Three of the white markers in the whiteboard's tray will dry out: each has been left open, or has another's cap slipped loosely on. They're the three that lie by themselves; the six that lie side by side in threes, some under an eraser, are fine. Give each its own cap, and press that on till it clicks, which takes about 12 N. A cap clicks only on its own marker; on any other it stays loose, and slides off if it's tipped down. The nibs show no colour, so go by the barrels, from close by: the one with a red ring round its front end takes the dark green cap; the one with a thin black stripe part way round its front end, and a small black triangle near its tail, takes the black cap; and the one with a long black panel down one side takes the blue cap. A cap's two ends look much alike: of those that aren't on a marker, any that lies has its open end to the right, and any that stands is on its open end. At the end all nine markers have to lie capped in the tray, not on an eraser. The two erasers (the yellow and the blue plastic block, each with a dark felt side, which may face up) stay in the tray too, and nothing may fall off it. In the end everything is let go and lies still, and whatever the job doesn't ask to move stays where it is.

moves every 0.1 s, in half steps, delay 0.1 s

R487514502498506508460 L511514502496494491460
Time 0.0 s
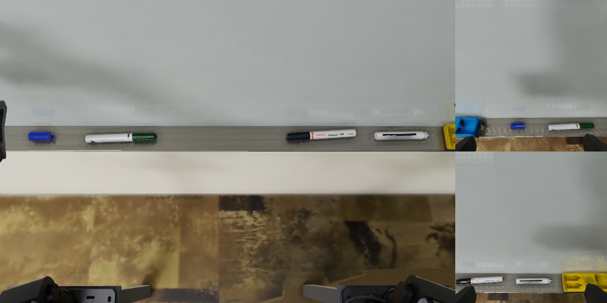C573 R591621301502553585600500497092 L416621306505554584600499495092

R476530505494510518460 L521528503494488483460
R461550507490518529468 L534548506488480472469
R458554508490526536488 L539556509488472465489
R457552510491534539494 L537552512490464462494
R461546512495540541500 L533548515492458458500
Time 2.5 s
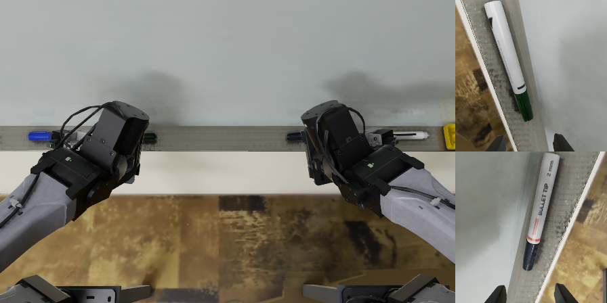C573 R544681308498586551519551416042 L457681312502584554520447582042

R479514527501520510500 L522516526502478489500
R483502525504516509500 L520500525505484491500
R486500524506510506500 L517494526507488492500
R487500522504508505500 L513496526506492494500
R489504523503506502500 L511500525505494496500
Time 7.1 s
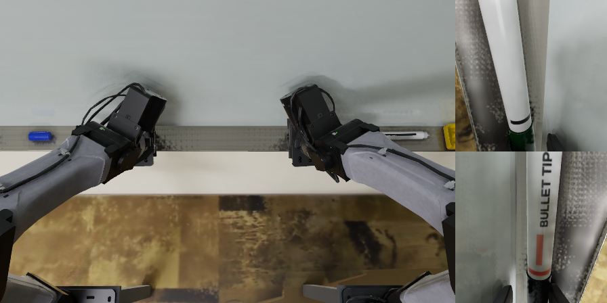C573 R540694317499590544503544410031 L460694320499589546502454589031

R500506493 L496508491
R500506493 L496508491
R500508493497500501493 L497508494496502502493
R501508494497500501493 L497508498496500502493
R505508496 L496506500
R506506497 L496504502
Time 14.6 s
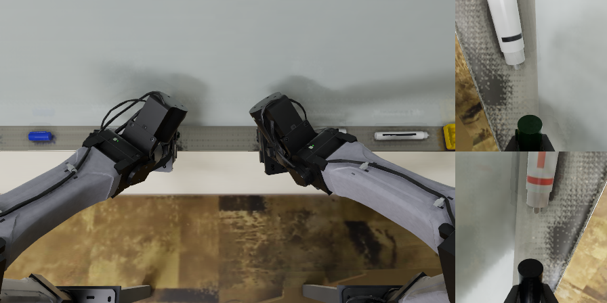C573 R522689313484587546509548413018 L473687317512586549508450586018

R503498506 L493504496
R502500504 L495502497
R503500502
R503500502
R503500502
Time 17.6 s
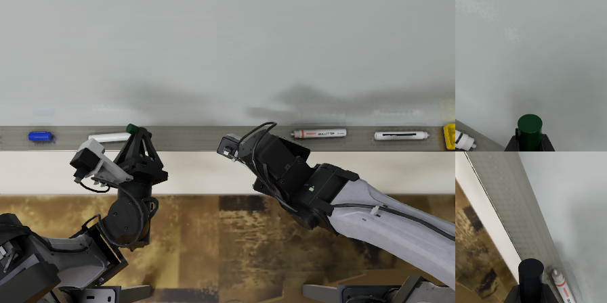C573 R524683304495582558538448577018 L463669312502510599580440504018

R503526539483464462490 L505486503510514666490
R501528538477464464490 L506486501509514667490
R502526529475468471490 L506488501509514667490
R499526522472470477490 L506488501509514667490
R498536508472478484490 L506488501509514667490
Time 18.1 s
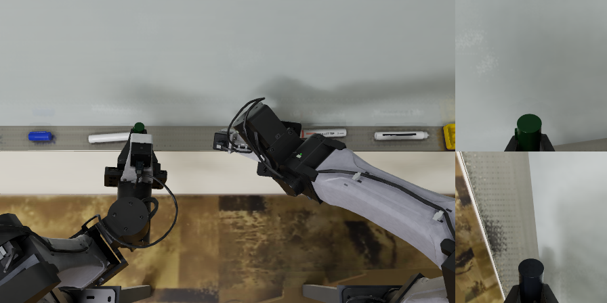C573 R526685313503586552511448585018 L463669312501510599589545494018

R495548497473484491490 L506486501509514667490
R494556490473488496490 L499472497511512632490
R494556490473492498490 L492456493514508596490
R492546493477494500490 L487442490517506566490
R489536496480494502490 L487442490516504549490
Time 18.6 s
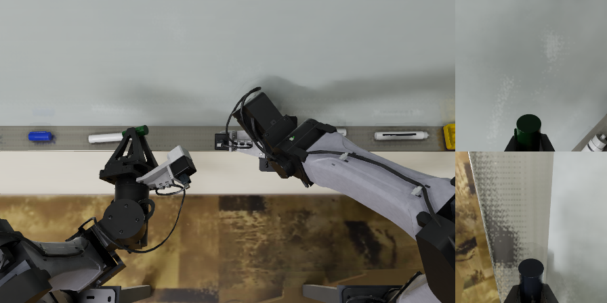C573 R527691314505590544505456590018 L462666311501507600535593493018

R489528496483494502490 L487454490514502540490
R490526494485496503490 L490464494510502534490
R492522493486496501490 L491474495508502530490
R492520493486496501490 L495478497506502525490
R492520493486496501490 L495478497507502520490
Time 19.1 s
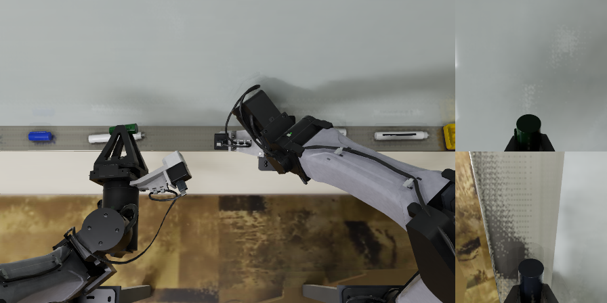C573 R526693314504591541504458591018 L459658309500501600514599499018

R492520493487496502490 L495480497506502517490
R492520493487496502490 L495480497506500517490
R495516493488496500490 L497480498505502515490
R496508495493498500490 L498486499506502510490
R498504496 L500490500503502506490
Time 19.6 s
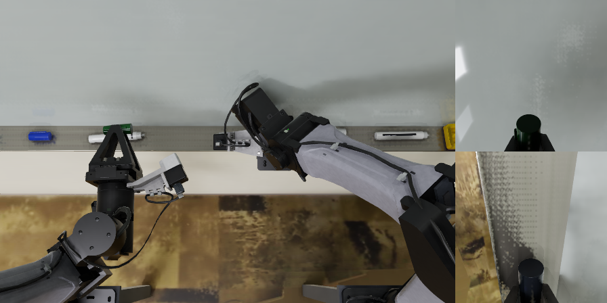C573 R525695314504593538503462593018 L458655308500498600505600502018

R500504496 L503496502
R502504497 L503494502
R502504497 L502492504
R502504497 L502492504
R502504497 L503492502
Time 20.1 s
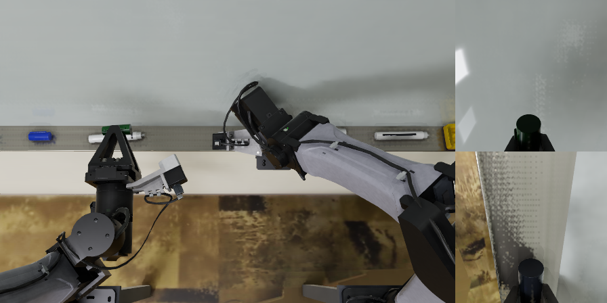C573 R525695314503593537503463593018 L457655308500498600502600502018

R502504497 L503492502
R502504497 L503492502
R502504497 L503492502
R502504497 L503494502
R502504497 L503494502
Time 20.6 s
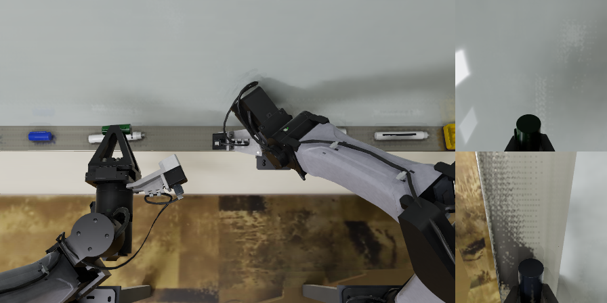C573 R525695314503593537503463593018 L457654308500498600501600502018

R502504497 L503496502
R502504497
R502504497
R501504498
R501504498
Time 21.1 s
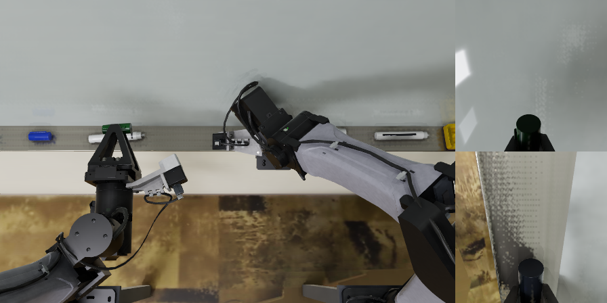C573 R525695314503593537503463593018 L458654308501497600502600503018

R502504497
R501502498
R502504497
R501504498
R501502498
R501502498
hold
R501502498
R501500498498500499514
R501496498498500499507
R502492497498500499509
R500486496
R500474496505500499500
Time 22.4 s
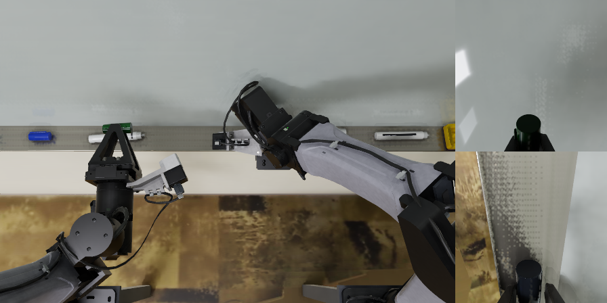C573 R525695314503593537503463593027 L458654308501497600503600503018

R501464494513500498500
R513448486515500497509
R524432482520500498509
R545424482524498498510
R564426482528496500506
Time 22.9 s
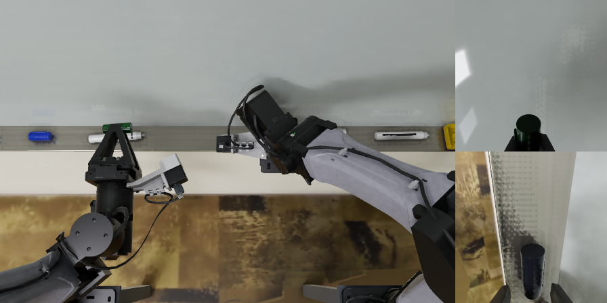C573 R528693311503592538503462592037 L458654308501497600503600503018

R567424497534494501500
R562430525536496502500
R547436551535496504500
R535444560533496503500
R526446555530496504500
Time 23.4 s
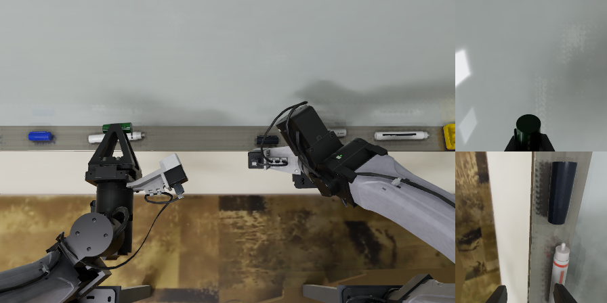C573 R543690306505591542500458591041 L458654308501497600503600503018

R517444547531494506500
R509442544530494508500
R500448544528496507500
R494452545525496508500
R493458547525498508500
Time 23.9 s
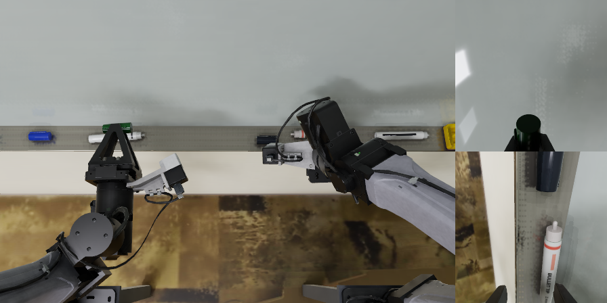C573 R548689308504589545498455589041 L458654308501497600503600503018

R496462546524498507500
R497466545522500506500
R495468541520500505500
R493468535520500505500
R491468532519500504500
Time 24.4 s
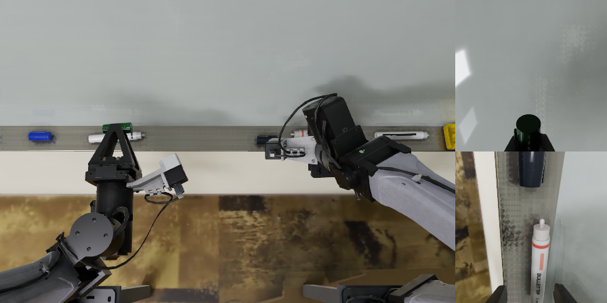C573 R548689311503588547498453588041 L458654308501497600503600503018

R492468530519500504500
R492468530519500504500
R492468530519500504500
R494470526517500503500
R497474521512502503500
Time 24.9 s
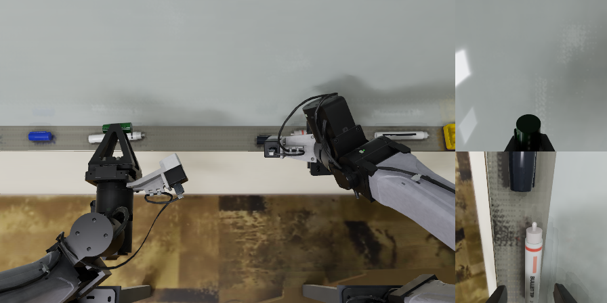C573 R548688313501587550498450587041 L458654308501497600503600503018

R498478515511502502500
R499480509506502501500
R500482507506502501500
R501486505
R502490504
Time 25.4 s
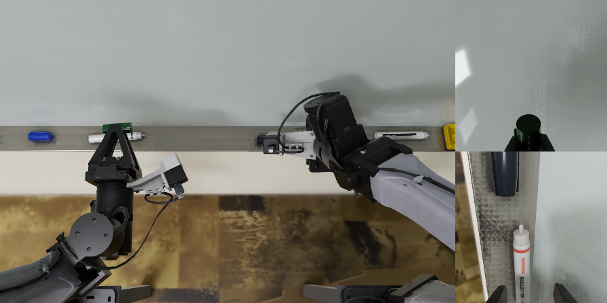C573 R547686314500585553498447585041 L458654308501497600503600503018

R501496503
R501496503
hold
hold
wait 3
R502512501498500499490
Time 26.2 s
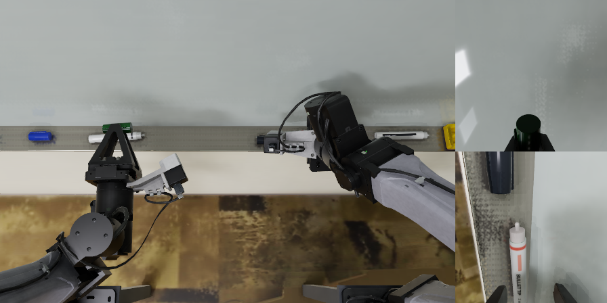C573 R547685315500584554499446584041 L458654308501497600503600503018

R503526499497502501490
R504526498497502501494
R505538499493502500500
R506550497488502497500
R506556494485500498500
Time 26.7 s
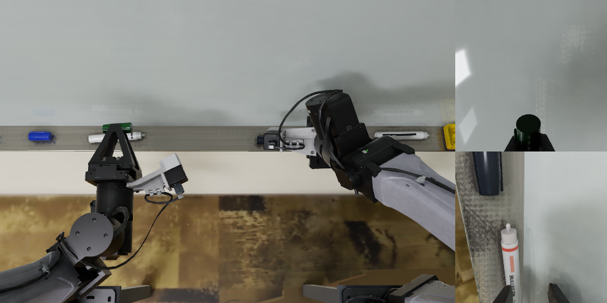C573 R547685316500583555500445583032 L458654308501497600503600503018

R501554494485500498500
R498544499487498502500
R497540501487498502500
R495538504487498502500
R493538505489498503500
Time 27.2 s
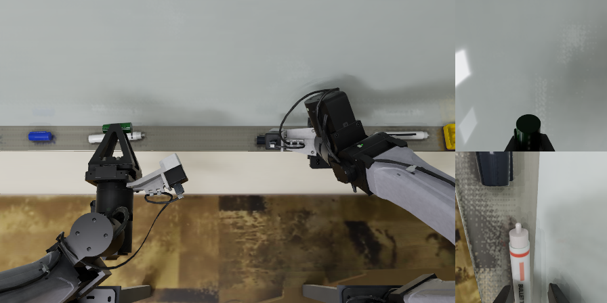C573 R549690316503586551500449586032 L458654308501497600503600503018

R491536499489496503500
R492532498489496503500
R490526497491496504500
R490524497492496502500
R492524498494496503500
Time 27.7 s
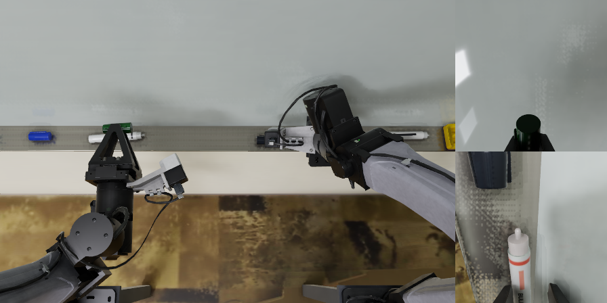C573 R549692317503587550501450587031 L458654308501497600503600503018

R492524498494496503500
R493520496494496503500
R495512497
R497506498
R499504497
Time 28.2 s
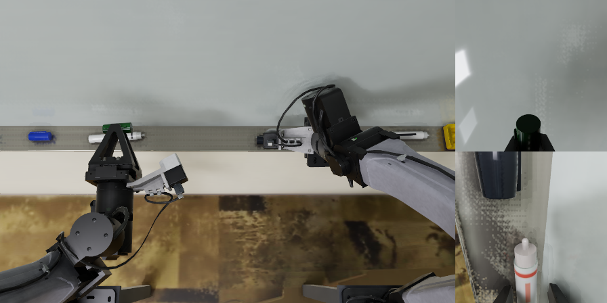C573 R548694317501588547500453588031 L458654308501497600503600503018

R499504497
R501504498
R499504497
R499504497
R501506498498500499493
R502508501498500499493
R502506501
R503504499
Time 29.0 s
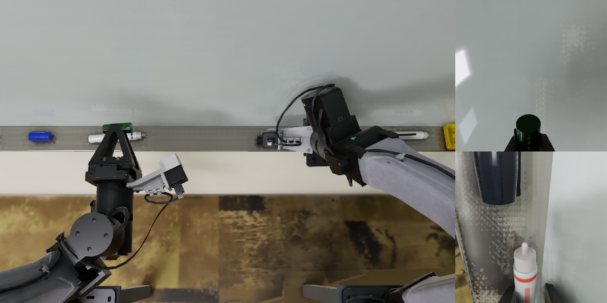C573 R548695318500588547500453588025 L458654308501497600503600503018

R505504496499502497475
R505504496499502497475
R506504494499502497484
R506504494499502497485
R506504494499502497485
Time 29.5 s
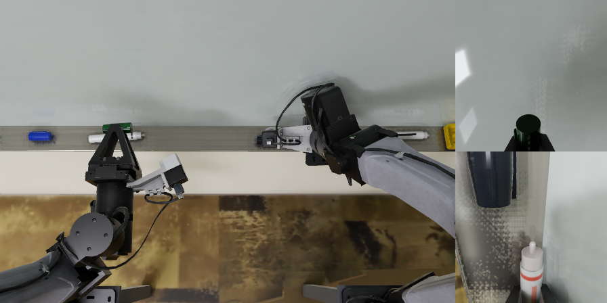C573 R547695318500588548500452588016 L458654308501497600503600503018

R506504494
R506504494
R504504493
R503504495
R503504495
R506504494
R506504494
R506504494
R504504493
R504504493
R505500491
R506494490501500498490
R505490487
R506486485504500498490
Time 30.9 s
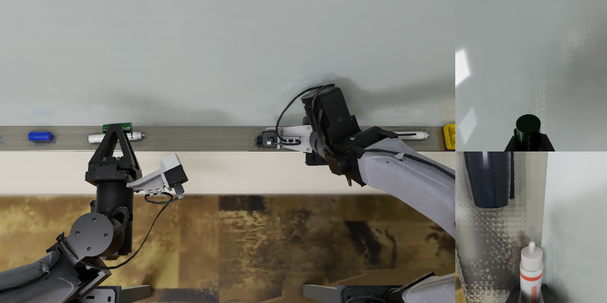C573 R547695318500587549500451587016 L458654308501497600503600503018

R504482486
R501478487505500499490
R497474489
R496470491506498501490
R491444483512498503490 L526500499
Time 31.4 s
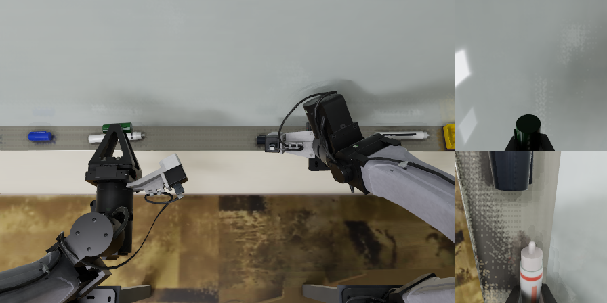C573 R549695315502587549500451587016 L458654308501497600503600503018

R489418475517500503490 L551500500
R486412480519500504490 L553498501
R487404483514502504490 L561488499505498496490
R493408477503504502490 L564484498507496492490
R492398474 L580484498507496492490
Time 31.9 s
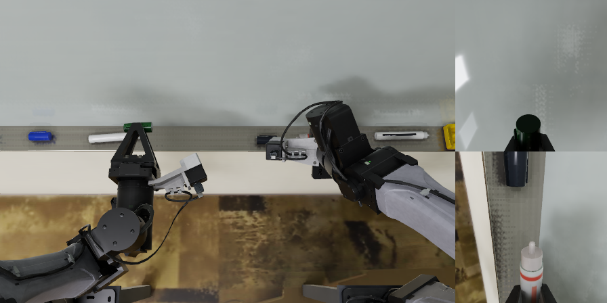C573 R548685310502584554499447584016 L468656309502499600499600501018

R486378487500502504490 L580482498506496494490
R487372490499504506490 L578482497506496494490
R489376487494504506490 L576486496504496498490
R493410484494502503490 L551494495
R494416487489500503490 L553496496
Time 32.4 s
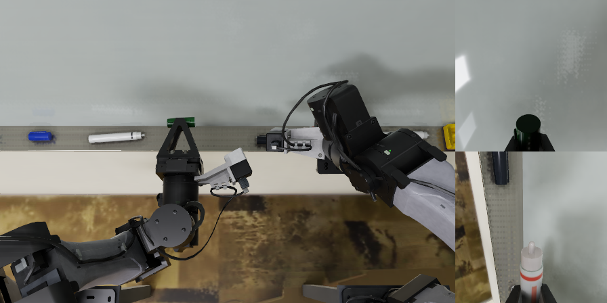C573 R547666308503586551502449586016 L487654310503497600504600503018

R492414493484500504490 L560502496500496504490
R486402504481500505490 L581502496499498506490
R478430506480500507490 L586506495499498509490
R480468498475500506490 L576510496498498511490
R482492492475500504490 L565514496497498512490
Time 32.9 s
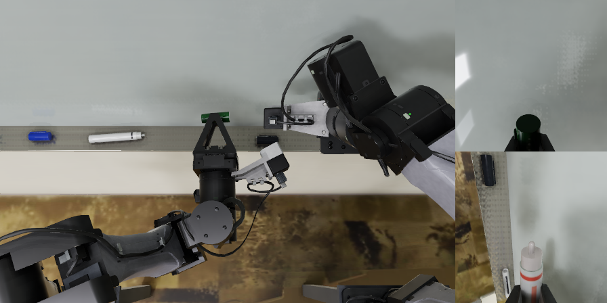C573 R545653311504589545502455589016 L500652311501495600508600504018

R484492495481500505490 L544514496496498514490
R480488498489500507490 L536514498497498512490
R478488499492500509490 L533514499497500512490
R476488502494500510490 L535516500499500513490
R475488504494500510490 L532514498499500513490
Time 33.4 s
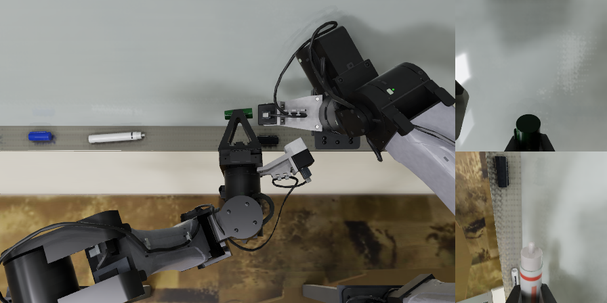C573 R543655311506594535502465594016 L509652312500496600508600504018

R477486503497498510490 L525514496497500512490
R480482502498498511490 L522512494497502512490
R483480502501498510490 L522510494498502511490
R483478502501498510490 L525512496498502511490
R483478502501498510490 L527514497498502511490
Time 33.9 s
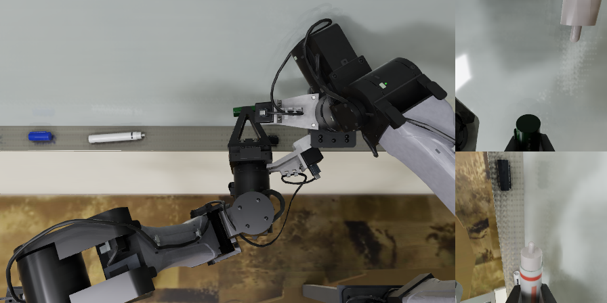C573 R542656311506594533503467594016 L512652314500495600507600505018

R483478502501498510490 L522514494497502512490
R486482504500498507490 L516514493497502512490
R490490501 L512514491497502512490
R497496498 L511514490498502511490
L511512490498502511490
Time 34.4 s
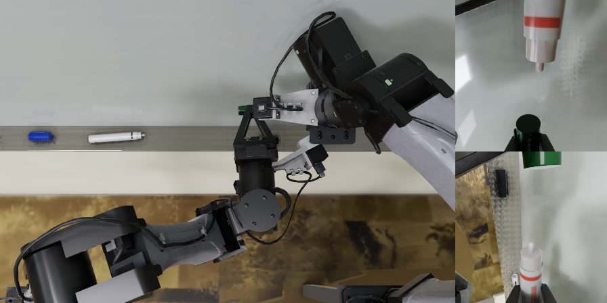C573 R540653311502594534503466594016 L514653314500496600506600504018

L511512490499502509490
L508510493498502508490
L505508496499500506490
hold
hold
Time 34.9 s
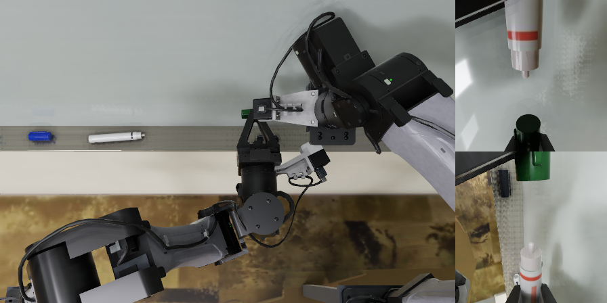C573 R540654311502595533503467594016 L515654313501497600502600503018

hold
hold
L500502500501500494490
L499504502500500488490
L499502502500502488490
L499496502500502488490
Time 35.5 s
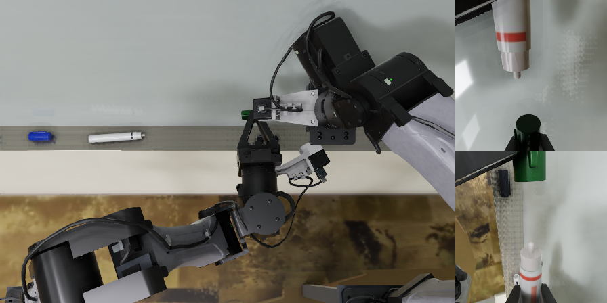C573 R540654311502594533503467594016 L515655313501497600501600503018

L499496502502500489490
L499496502501500491490
L506494501501506491490
L514494499502510492490
L521492500501514494490
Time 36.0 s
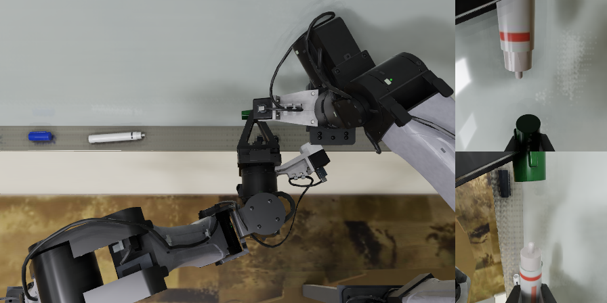C573 R540654311502594533503467594016 L515655313501497600504600503018

L526492499503518495490
L529492498503520495490
L529492498502518497490
L523492500502516497490
L519492499502514497490
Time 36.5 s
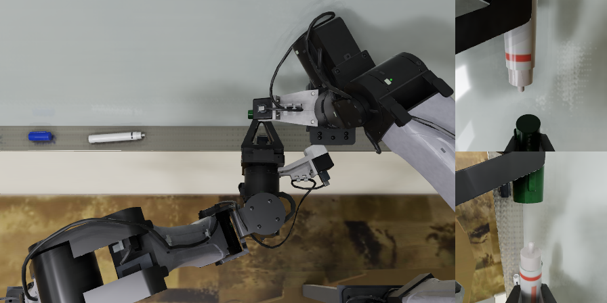C573 R540654311502594533503467594016 L518655313508497600504600503018

L519492499502512497490
L519492499502512497490
L521492500503514495490
L521492500503514495490
R496500502 L526492499503514495490
